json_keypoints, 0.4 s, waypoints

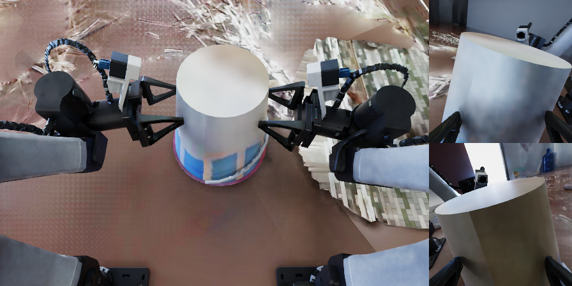R 311 -106 179, 26 97 1, 94 -25 -24, 93. L 319 72 179, 17 -98 1, -95 -17 26, 93. Camera 56 -2 555, 43 0 -90, 0 -100 0
{"right": {"points": [279.8, -222.0, 177.9, 257.9, -92.0, 192.9, 364.0, -120.2, 165.3]}, "left": {"points": [298.3, 189.8, 177.9, 265.5, 62.2, 193.4, 373.1, 81.1, 163.9]}}

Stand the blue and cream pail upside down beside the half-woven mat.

{"right": {"points": [266.9, -245.4, 177.9, 259.1, -113.9, 193.2, 361.2, -153.1, 164.0]}, "left": {"points": [324.9, 158.4, 177.9, 276.8, 35.7, 193.1, 386.2, 41.4, 164.8]}}
